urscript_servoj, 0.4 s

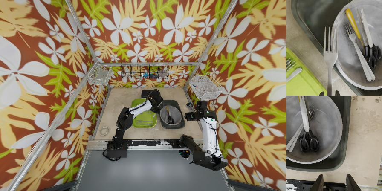R joints -17 55 64 -79 -8 -20, 185 -335 204, 36 3 -93, 8 -100 0, 34. L joints -52 118 105 -57 6 -17, 281 -83 124, 11 -33 -94, -60 -77 20, 18. Camera -119 64 893, 63 0 -78, -1 -100 0
servoj([-0.3004, 0.9670, 1.1168, -1.3744, -0.1474, -0.3574]) # right
rq_move(161) # right
servoj([-0.9052, 2.0584, 1.8257, -0.9908, 0.1120, -0.2939]) # left
rq_move(207) # left

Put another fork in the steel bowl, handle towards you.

servoj([-1.0958, 2.3169, 2.1654, -0.9832, -0.0683, -1.0879]) # left
rq_move(255) # left
